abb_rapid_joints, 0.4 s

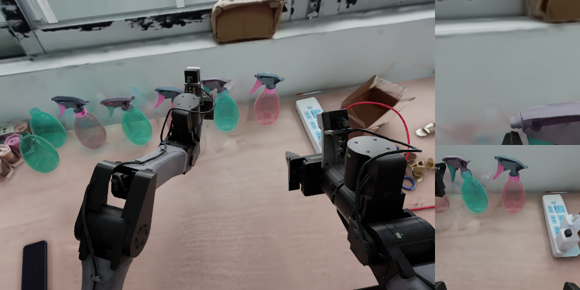R joints 0 47 42 -20 1 0, 311 -228 243, 90 0 -44, -1 -100 -1, 91. L joints -25 141 101 36 -12 -1, 636 -39 154, 97 -25 -7, -25 -97 0, 0. Camera 5 -9 713, 61 -7 -79, -16 -99 -4
T_ROB_R: MoveAbsJ [-0.3,47.1,41.8,-20.0,0.5,-0.2], vmax, fine, tool0;
T_ROB_R: g_MoveTo 90.8;
T_ROB_L: MoveAbsJ [-25.4,141.1,101.0,36.4,-11.9,-1.5], vmax, fine, tool0;
T_ROB_L: g_MoveTo 0.0;

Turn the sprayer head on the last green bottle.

T_ROB_R: g_MoveTo 91.9;
T_ROB_L: MoveAbsJ [-26.5,140.5,102.4,34.4,-12.6,-1.5], vmax, fine, tool0;
